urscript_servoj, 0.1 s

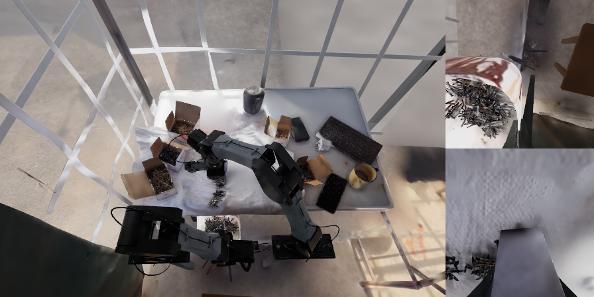R joints 48 124 93 -58 4 -45, 290 49 30, 7 -3 -100, 100 5 7, 44. L joints -95 95 33 -22 -11 -9, 10 15 -36, 18 -11 -98, -98 -9 -17, 3. Camera -105 26 906, 50 -1 -87, -3 -100 -1
servoj([0.8339, 2.1642, 1.6294, -1.0044, 0.0732, -0.7915]) # right
rq_move(135) # right
servoj([-1.6581, 1.6536, 0.5714, -0.3905, -0.1863, -0.1632]) # left
rq_move(248) # left

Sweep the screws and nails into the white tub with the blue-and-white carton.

servoj([0.8557, 2.1275, 1.5792, -0.9941, 0.0577, -0.7723]) # right
rq_move(138) # right
rq_move(255) # left
